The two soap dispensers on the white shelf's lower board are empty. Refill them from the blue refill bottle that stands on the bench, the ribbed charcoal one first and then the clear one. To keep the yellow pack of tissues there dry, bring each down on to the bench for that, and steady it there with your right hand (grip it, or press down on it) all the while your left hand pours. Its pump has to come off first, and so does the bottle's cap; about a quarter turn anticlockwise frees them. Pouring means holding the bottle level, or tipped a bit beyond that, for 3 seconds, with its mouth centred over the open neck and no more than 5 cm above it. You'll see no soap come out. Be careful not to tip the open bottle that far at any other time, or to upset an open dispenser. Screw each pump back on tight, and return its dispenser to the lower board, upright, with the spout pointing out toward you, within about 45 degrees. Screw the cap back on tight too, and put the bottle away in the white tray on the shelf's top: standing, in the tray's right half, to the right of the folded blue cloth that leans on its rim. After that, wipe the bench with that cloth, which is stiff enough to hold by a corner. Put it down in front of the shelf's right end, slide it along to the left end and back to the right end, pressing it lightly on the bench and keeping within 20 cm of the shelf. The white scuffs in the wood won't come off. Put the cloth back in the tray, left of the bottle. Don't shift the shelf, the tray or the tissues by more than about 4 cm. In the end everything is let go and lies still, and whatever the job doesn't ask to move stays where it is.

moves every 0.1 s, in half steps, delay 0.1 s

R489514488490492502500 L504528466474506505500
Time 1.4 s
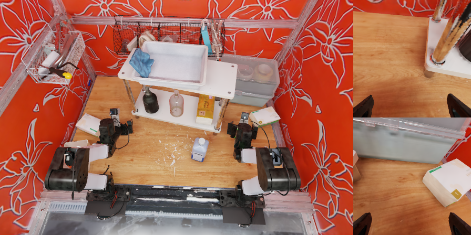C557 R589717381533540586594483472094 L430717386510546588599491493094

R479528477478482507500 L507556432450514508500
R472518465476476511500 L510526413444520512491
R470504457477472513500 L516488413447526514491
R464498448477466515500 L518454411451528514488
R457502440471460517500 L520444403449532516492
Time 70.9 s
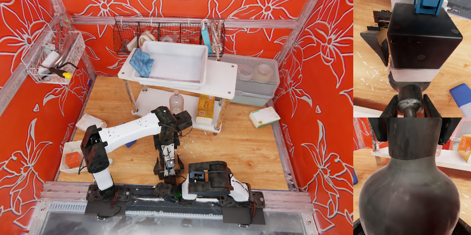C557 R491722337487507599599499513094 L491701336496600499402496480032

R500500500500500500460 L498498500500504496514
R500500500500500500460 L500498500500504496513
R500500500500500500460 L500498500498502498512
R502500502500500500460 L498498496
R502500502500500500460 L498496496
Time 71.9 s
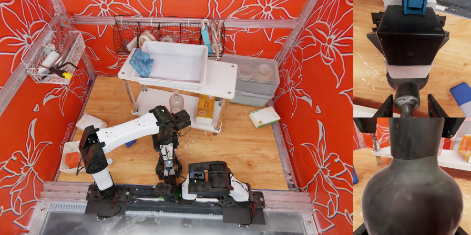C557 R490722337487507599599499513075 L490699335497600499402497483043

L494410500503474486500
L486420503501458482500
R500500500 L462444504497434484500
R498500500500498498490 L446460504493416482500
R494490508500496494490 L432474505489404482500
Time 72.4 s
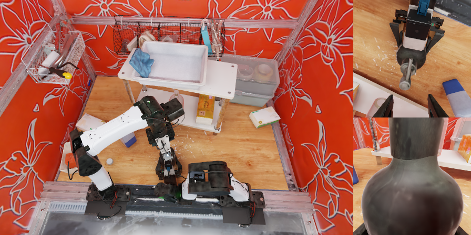C557 R490722337487507599599499513075 L487684337509600503407509464043

R489480515500496490490 L422486503485398483500
R481458527500496490490 L424490505485396483500
R476436539 L426492507485394483500
R470412549 L430492509485394481500
R460396552500500510490 L430492511485394481500
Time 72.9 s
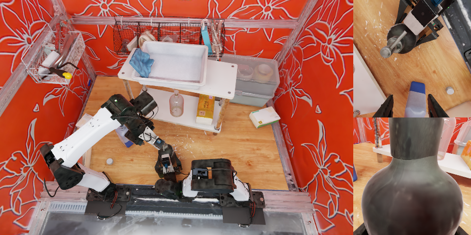C557 R490719340485510598598489516075 L470679338517598506448514416043

R450396556503498512490 L430492511485396479500
R447402562503498514490 L430492511485396479500
R443414575503498512490 L430492509485398479500
R442420583503498512490 L430492511485398479500
R436424593503498512490 L430492511485398479500
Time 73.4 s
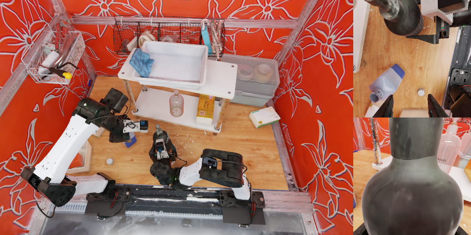C557 R483706354487511598598490515075 L451676340524596515520511403043

R432430599503500514490 L431492513485400479500
R431442605503498512490 L433494515487406481500
R431458607502498510490 L435494517489414482500
R439470607502496508490 L451496516493436486500
R445470607504496510490 L465496514496454490500
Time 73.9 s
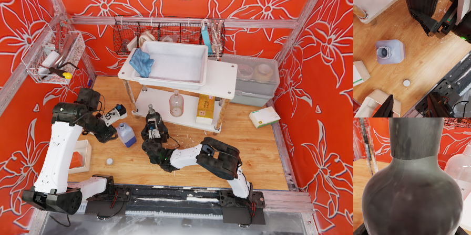C557 R473699374489512599599492512075 L435674343522595524573501431043

R451468604505496512490 L485498513498474494500
R457464606507496516490 L496498510500486496500
R463464608509496516490 L500498510500492496500
R467462608511496518490 L500498510500494498500
R470462599513498519490 L501498512
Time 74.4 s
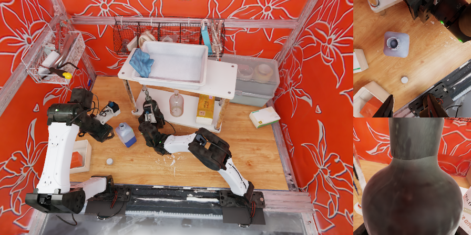C557 R470701393490514598599491511075 L433674343521595525578498438043

R474460591513498521490 L501498512
R475464569515498523490 L501498512
R476466551517498523490 L500498510
R477476533517498523490 L500496508
R477482523517498521490 L500496506
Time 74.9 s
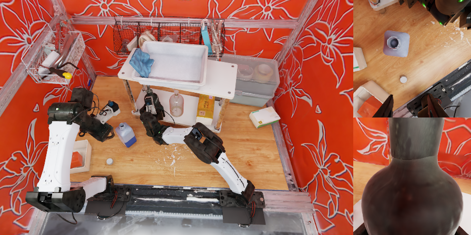C557 R469705406492515599599492509075 L433674343521595524580497440043

R481494519515498519490 L500496504
R483506519511498514490
R485504517509496512490
R487504515506496508490
R489504513504496508490
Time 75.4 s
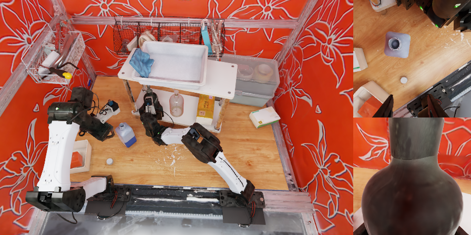C557 R468706407492510599600496508075 L433674344521595524580497440043

R489504513504496506490
R489504513504496506490
R489504513504496508490
R491502512504496506490
R494502508
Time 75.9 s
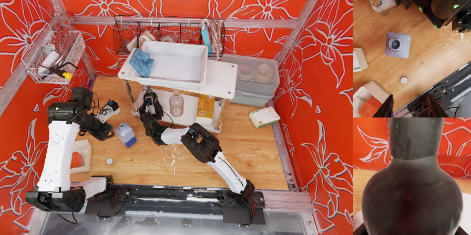C557 R467706408492508599600498509075 L433674344521595525580497440043

R496502504
hold
hold
hold
hold
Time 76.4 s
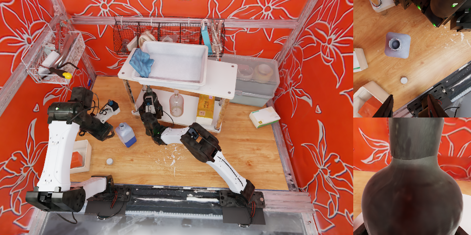C557 R467706409490507599600499510075 L433674344521595525580497440043

R498502500498500500520
R498502500498500500520
R500502500498500500518
R504510498
R506514496
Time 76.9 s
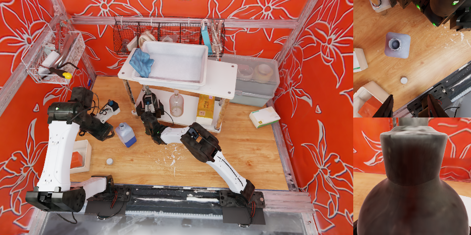C557 R465704409489507599599501511094 L433674344521595525580497440043

R506514496
R511508481500506498500
R516502465500508500500
R519498437500508500500
R516480415502506504500
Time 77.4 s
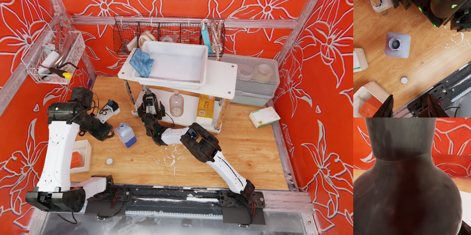C557 R469711407492510599600497508094 L433674344521595525580498440043

R517460391500504508500
R525450383498504510500
R545430384501500516500
R559420387503496520500
R601434421505496518500
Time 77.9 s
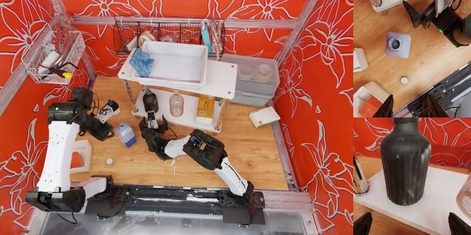C557 R473710386489514598599496511094 L433674344521595525580498440043

R632448456507498516500
R641468482506502510500
R636480496504504506500
R594480498506502506500
R562480495506500504500
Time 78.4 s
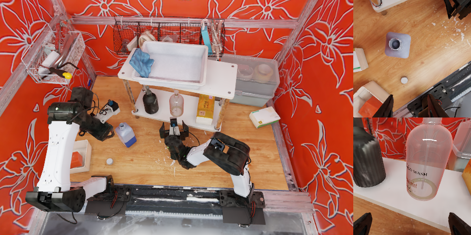C557 R499708378491516598600498509094 L433674344521595525580498440043

R526474495506498504500
R510474496506496504500
R502470496506496504500
R502474498506498504500
R504476498
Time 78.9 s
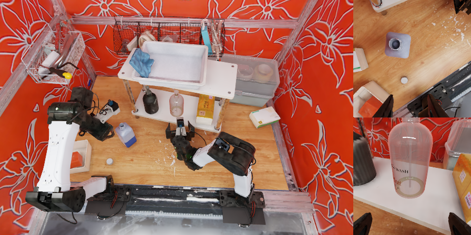C557 R504708378491515598600499510094 L433674344521595525580498440043

R504476498
R504480498
R502486498
R500496500
hold
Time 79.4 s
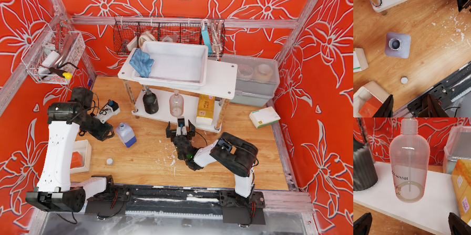C557 R505705377490512599600500510094 L433674344521595525580498440043

hold
hold
R491500512500492500500
R479498525502486500500
R480500549504488500500
R479504567504490500500
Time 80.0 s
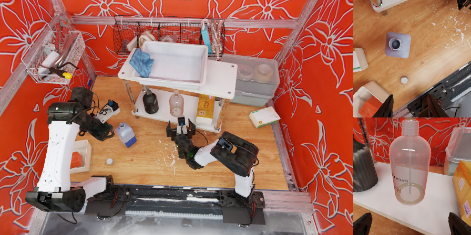C557 R505704379488512599599500512094 L433674344521595525580498440043

R477510577504492500500
R477512575502494498500
R475510571504494498500
R475510569504496500500
R480512557
